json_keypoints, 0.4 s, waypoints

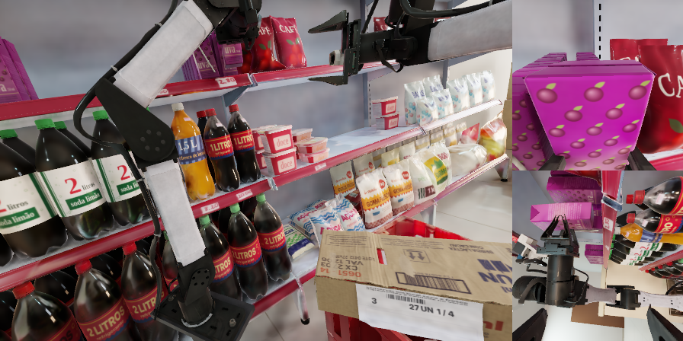R 325 75 902, -22 97 10, 0 10 -99, 91. L 333 288 1005, 73 68 3, 68 -73 0, 41. Camera -210 -28 813, 83 48 -28, 45 -88 -19
{"right": {"points": [351.3, -41.5, 889.6, 325.0, 69.2, 957.0, 325.2, 80.8, 846.2]}, "left": {"points": [245.3, 206.7, 1001.9, 353.9, 266.1, 1005.2, 312.1, 310.9, 1005.4]}}

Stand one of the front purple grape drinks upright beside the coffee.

{"right": {"points": [351.2, -41.5, 889.5, 325.0, 69.3, 957.0, 325.2, 80.8, 846.2]}, "left": {"points": [264.3, 211.1, 997.1, 362.0, 283.5, 1000.1, 333.7, 310.8, 1001.6]}}
